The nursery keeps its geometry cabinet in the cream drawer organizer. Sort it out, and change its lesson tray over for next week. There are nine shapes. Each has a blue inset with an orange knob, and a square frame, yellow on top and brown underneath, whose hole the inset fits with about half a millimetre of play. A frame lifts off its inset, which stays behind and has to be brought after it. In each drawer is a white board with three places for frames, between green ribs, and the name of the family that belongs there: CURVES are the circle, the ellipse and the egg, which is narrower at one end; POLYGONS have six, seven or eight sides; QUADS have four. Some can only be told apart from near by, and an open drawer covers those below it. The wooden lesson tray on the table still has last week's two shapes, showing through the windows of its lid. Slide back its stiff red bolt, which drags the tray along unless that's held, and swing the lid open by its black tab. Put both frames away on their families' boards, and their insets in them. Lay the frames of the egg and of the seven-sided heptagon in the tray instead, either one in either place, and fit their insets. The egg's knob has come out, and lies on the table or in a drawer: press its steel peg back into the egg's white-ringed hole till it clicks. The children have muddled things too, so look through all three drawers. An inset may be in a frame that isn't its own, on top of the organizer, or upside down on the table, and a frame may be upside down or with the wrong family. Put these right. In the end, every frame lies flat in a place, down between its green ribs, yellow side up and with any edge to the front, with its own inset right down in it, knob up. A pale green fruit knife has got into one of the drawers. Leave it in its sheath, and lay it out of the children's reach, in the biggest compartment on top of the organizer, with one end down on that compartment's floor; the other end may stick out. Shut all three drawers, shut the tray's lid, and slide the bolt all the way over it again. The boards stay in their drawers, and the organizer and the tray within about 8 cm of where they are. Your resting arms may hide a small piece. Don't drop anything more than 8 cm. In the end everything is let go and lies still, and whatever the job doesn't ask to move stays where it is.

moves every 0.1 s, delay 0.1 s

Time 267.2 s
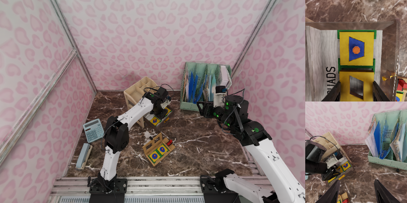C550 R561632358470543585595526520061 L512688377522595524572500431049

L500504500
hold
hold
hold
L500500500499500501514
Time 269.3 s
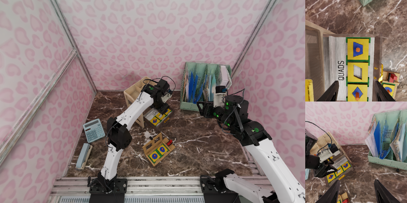C550 R561632358470543585595526520061 L513674378522594525573501432059

L502461481505487499500
L498450482509482497490
L491443485513478496490
L474441500515475495481
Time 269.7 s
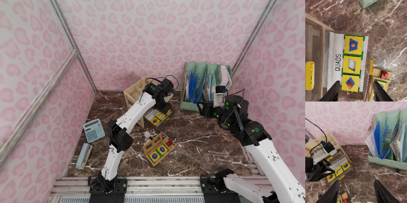C550 R561632358470543585595526520061 L514666373519594529579503439052

L461440514518474494486
L454453524515476495482
L451465529512479497488
L460475526509483497494
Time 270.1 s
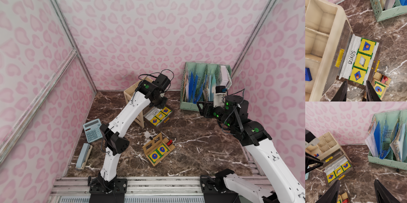C550 R561632358470543585595526520061 L505653376514589544591506458028

L463479523507485497500
L463481520506485496500
L466482518505487496500
L464484516505485495500
